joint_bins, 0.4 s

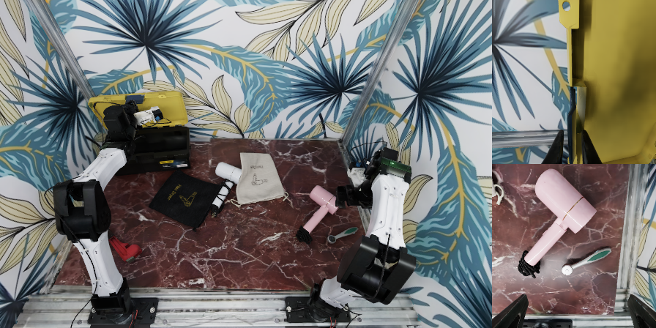R joints -27 86 85 -78 -5 -26, 274 -424 193, 20 0 -98, -2 -100 0, 91. L joints 3 117 96 19 -5 89, 632 351 306, 99 14 -4, -4 0 -100, 16. Camera -111 -58 886, 62 -2 -78, -1 -100 2

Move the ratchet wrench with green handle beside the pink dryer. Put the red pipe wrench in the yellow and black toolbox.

128 128 128 128 128 128 255 128 128 129 126 128 127 158
